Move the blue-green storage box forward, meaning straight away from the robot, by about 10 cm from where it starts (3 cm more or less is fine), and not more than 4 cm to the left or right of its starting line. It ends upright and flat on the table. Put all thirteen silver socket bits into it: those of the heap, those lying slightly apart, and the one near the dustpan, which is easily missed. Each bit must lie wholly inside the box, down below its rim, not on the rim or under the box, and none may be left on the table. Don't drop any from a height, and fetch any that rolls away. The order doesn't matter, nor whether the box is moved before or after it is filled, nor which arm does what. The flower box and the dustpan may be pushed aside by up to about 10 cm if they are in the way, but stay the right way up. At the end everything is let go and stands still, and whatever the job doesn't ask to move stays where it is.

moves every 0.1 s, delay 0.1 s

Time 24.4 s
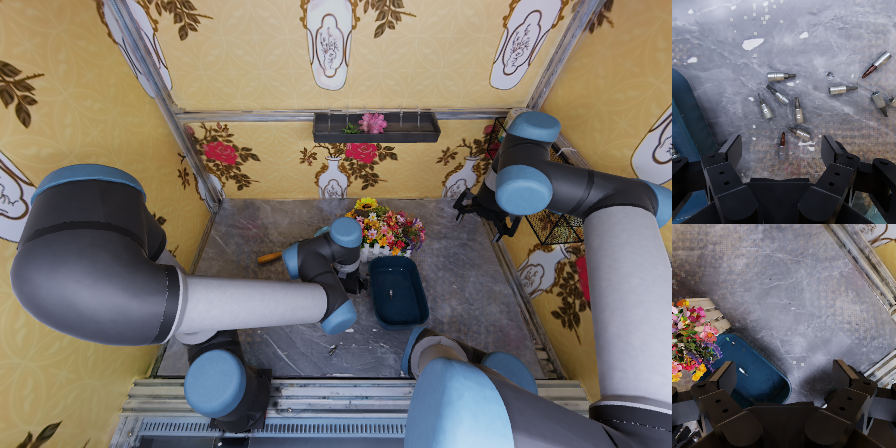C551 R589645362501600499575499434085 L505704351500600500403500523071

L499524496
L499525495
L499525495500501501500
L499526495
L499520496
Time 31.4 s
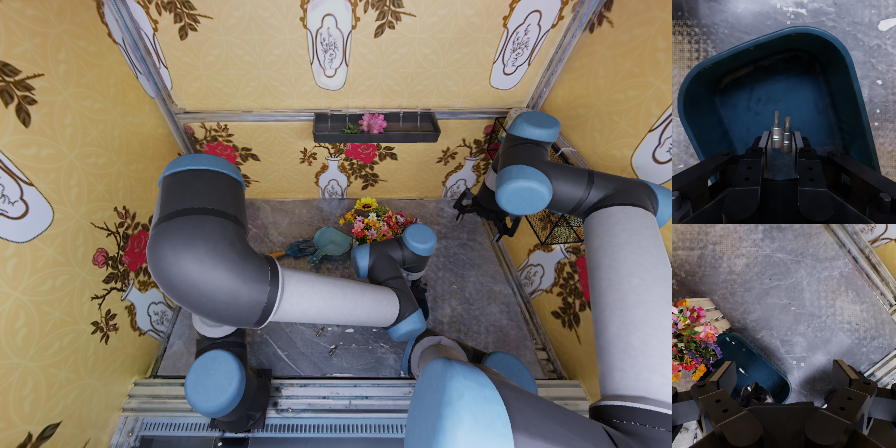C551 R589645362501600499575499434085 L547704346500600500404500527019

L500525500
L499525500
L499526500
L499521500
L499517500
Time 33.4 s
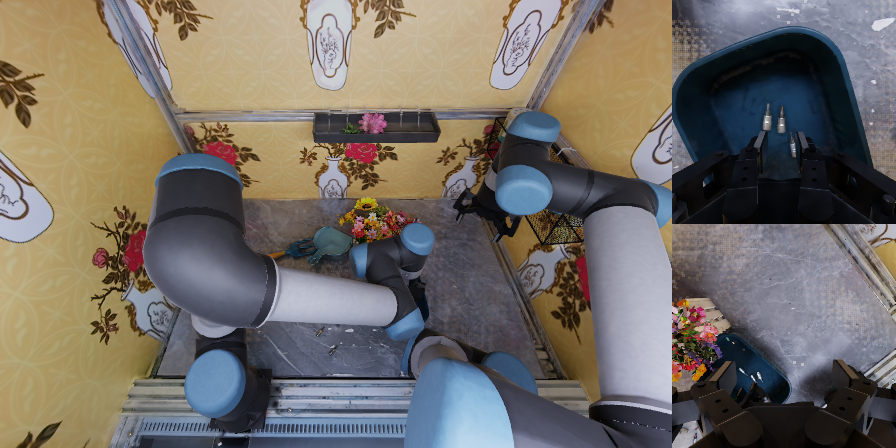C551 R589645362501600499575499434085 L545703346499600500404499527026

L499489502
L500493501
L500495501
L501496501
L501497501
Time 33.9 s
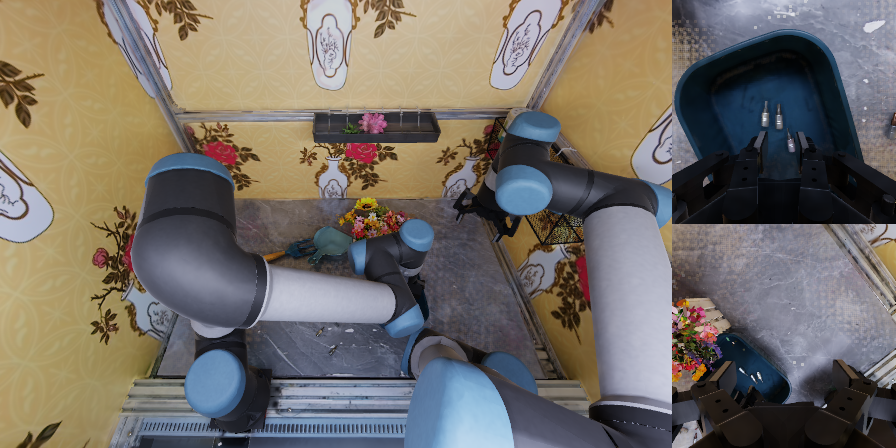C551 R589645362501600499575499434085 L544701347499600500404499527026

L501498501
hold
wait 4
L478501513
L429501540500502500500
L379503558
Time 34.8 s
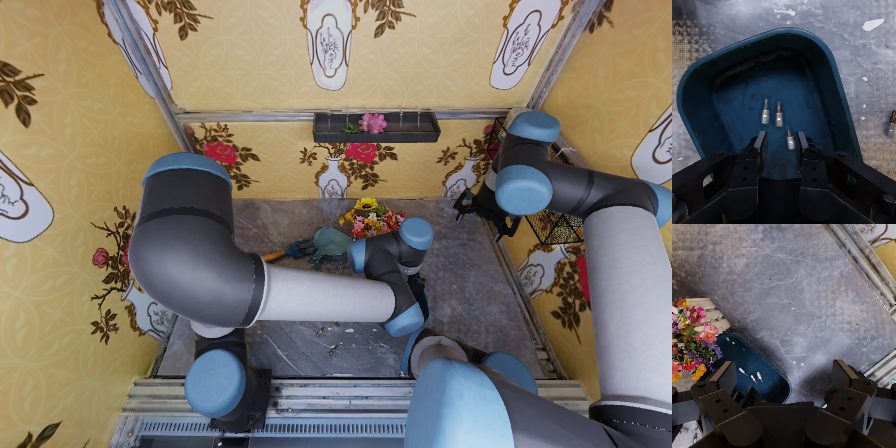C551 R589645362501600499575499434085 L543700348500600500404500527026

L389503552
L390504544
L424504526
L451503515
L472502507
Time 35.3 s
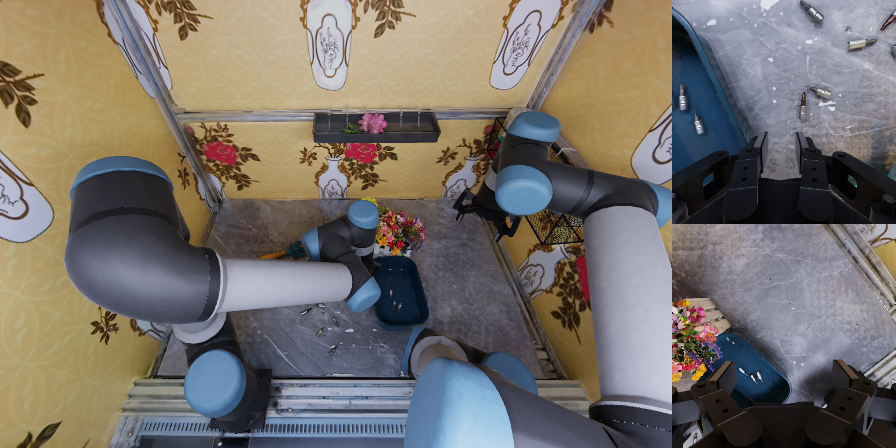C551 R589645362501600499575499434085 L514700362500600500404500529026

L486502503
L493501501
L496501500
L498501499
hold
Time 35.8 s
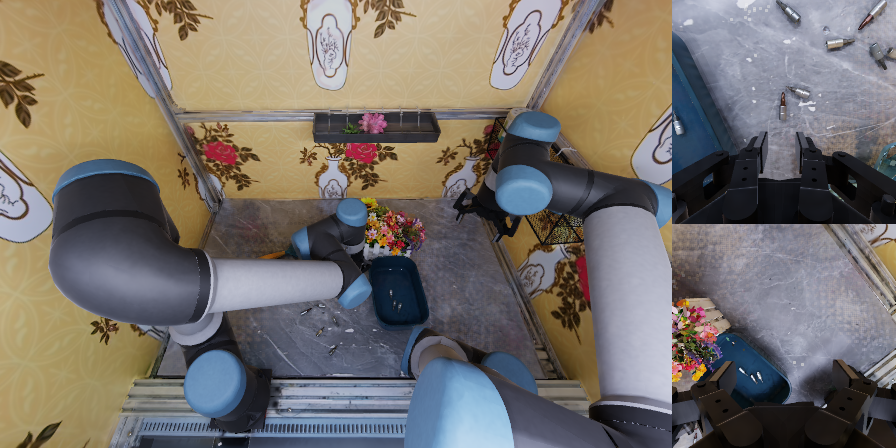C551 R589645362501600499575499434085 L509701364500600500404500529026

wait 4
L501506499
L500512498
L500518497
L499522497
L499523497
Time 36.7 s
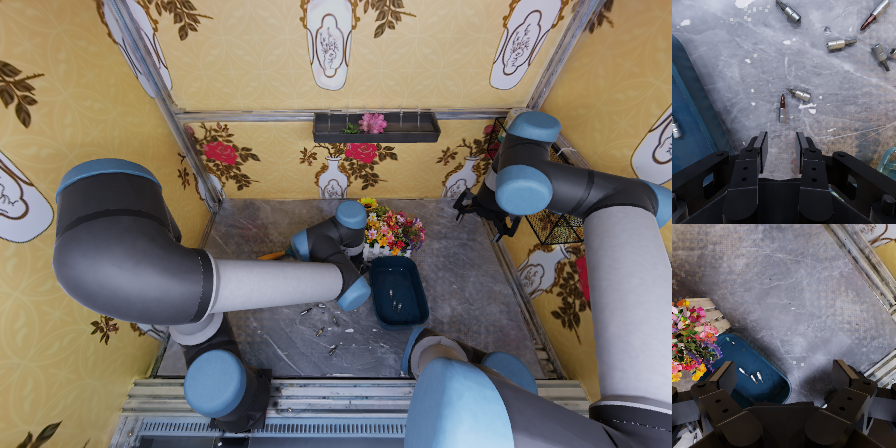C551 R589645362501600499575499434085 L509703363500600500404500529026

L498524496
L498525496
L498526496
L498526496
L498525496
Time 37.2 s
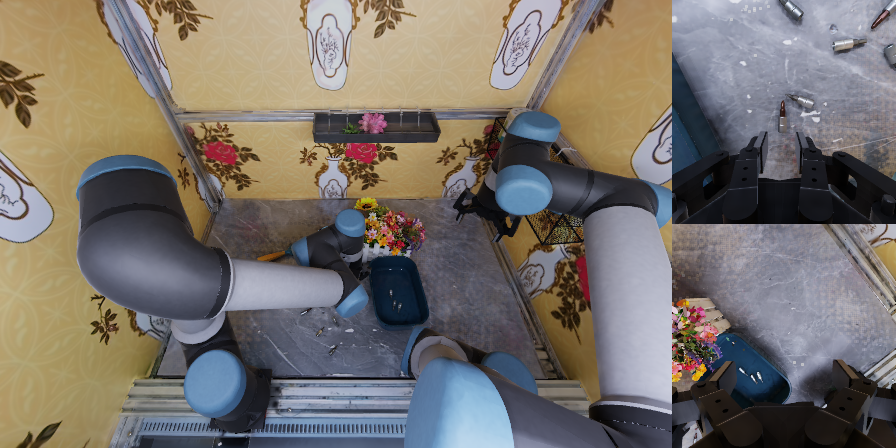C551 R589645362501600499575499434085 L508710362500600500404500529026

L499525497
L499525498
L499523499
L499519499
L499515499
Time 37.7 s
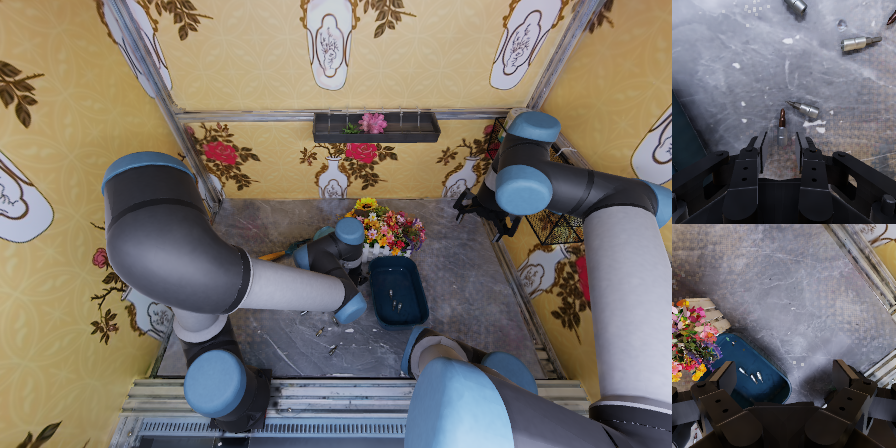C551 R589645362501600499575499434085 L508716361500600500404500529026

L499510499
L499507499
L499504500500499501473
L500503500500499501473
L500501500500499501473
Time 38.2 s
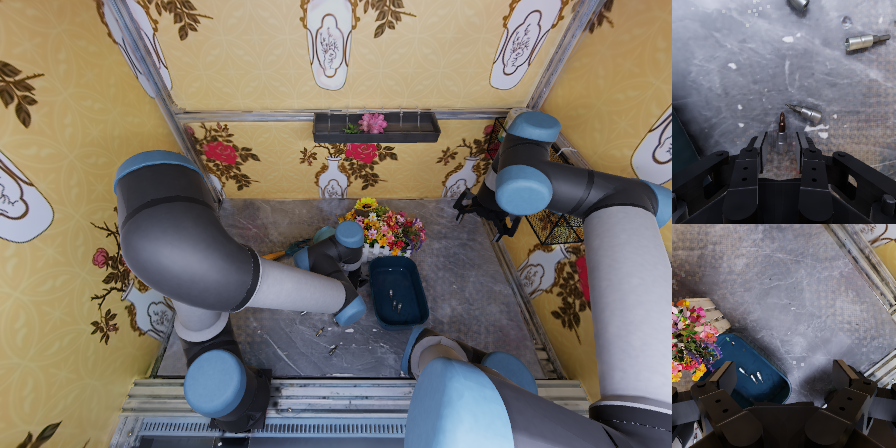C551 R589645362501600499575499434085 L508719361500600500404500529026

L500499500500500500475
L500493500500500500489
L499487500500500500490
L500481500500500500490
L500479501
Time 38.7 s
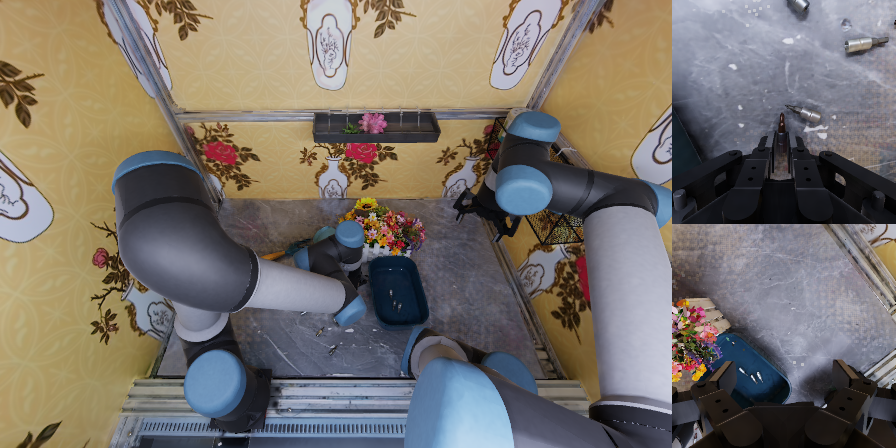C551 R589645362501600499575499434085 L508718361500600500404500528010

L502477501
L503476501
L504475501
L504474501
L505474500
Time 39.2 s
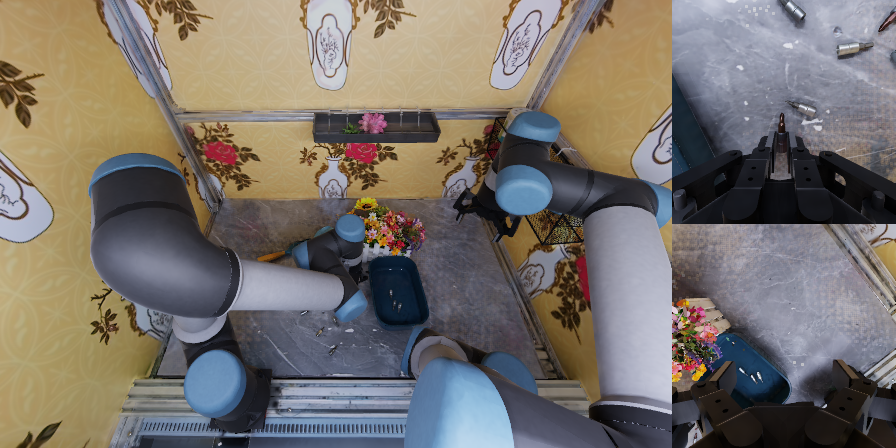C551 R589645362501600499575499434085 L508712361500600500404500528010

L504479500
L505479500
L506478500
L507477500
L508475500
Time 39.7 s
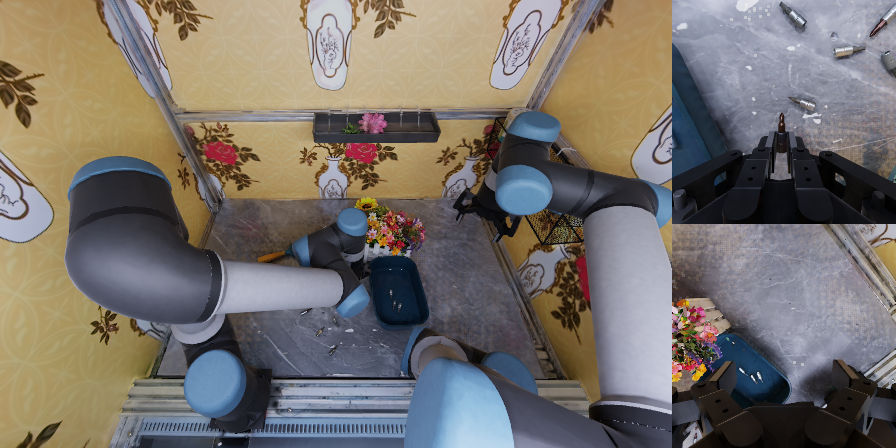C551 R589645362501600499575499434085 L509706361500600500404500528010

L509475500
L508478500
L506484500
L504489501
L503493501
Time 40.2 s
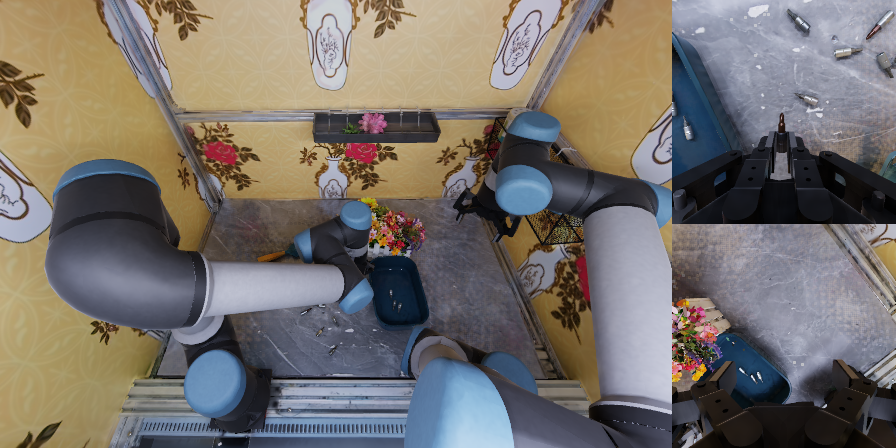C551 R589645362501600499575499434085 L511700361500600500404500528010

L502496501
L501497501
L501498501
L501498501
hold
hold
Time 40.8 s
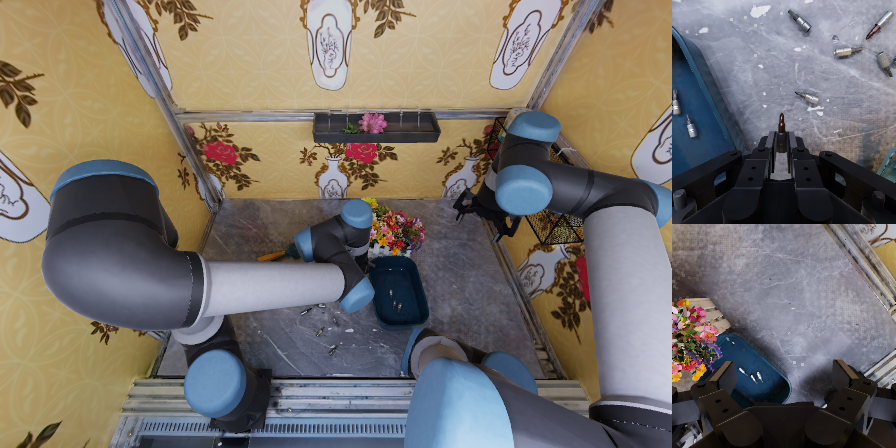C551 R589645362501600499575499434085 L512699361500600500404500528010

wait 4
L504501500500499500490
L515501500500495500490
L531503499500489500490
L550506497500483500490
L566509495500477500490
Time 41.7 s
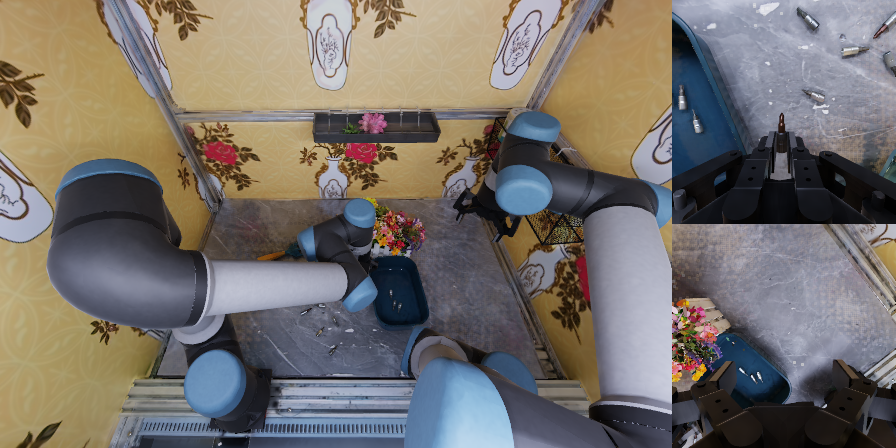C551 R589645362501600499575499434085 L515698361500600500403500525010

L578512492500473500490
L583515489500471500490
L582516486499472500490
L573516485499475500490
L557514487500480500490
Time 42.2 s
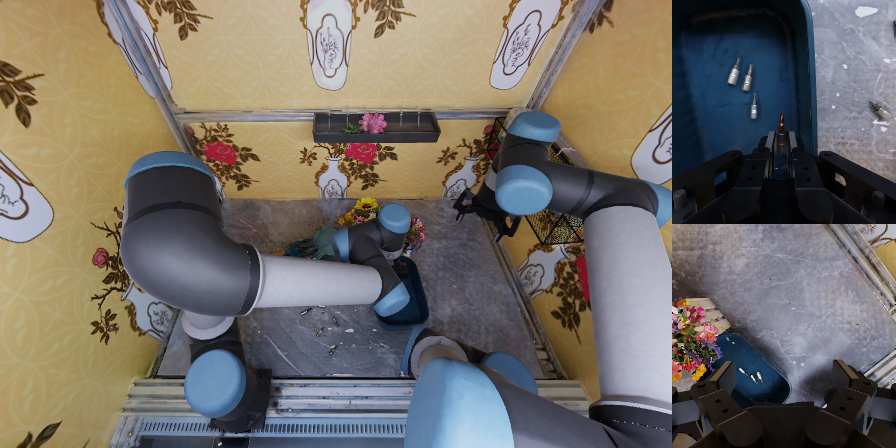C551 R589645362501600499575499434085 L537701359500600500400500498010

L538510490500487501490
L523507494500492501490
L512505497500496501490
L506504498
L503503499
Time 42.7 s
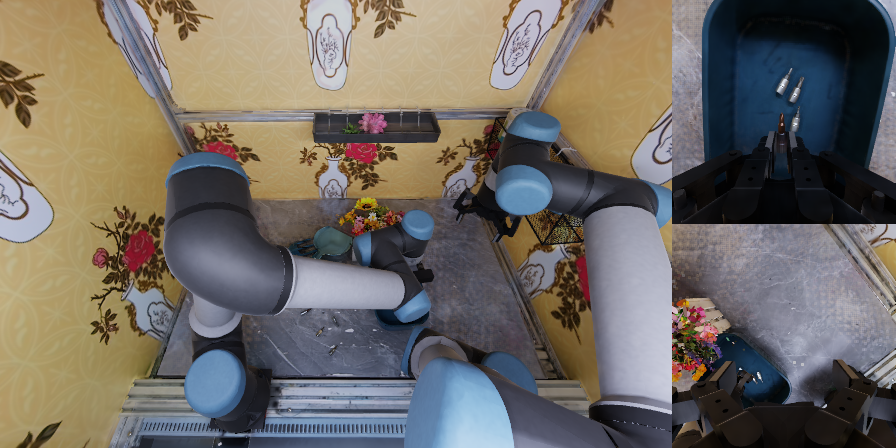C551 R589645362501600499575499434085 L548704356500600500401500485010

L501503499
L500502499
hold
hold
hold
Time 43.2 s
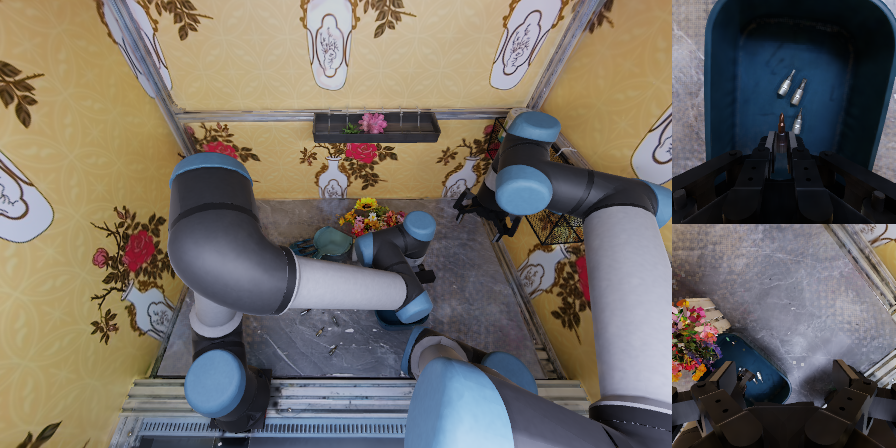C551 R589645362501600499575499434085 L549704356499600500401499484010

hold
L499506500
L499512500
L499518500
L500522500
L500524500
L500525500
L499524500
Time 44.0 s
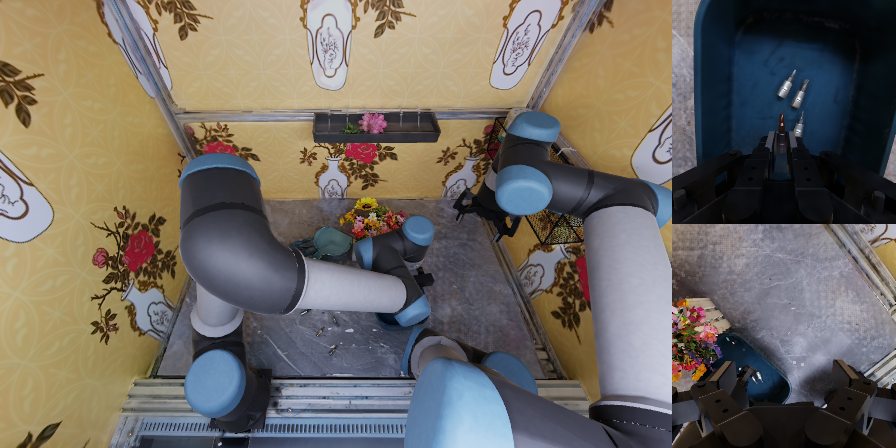C551 R589645362501600499575499434085 L549708356499600500401499484010

L499520500
L499515500
L499510500500500500516
L499506500500500500516
L499497500500500500516
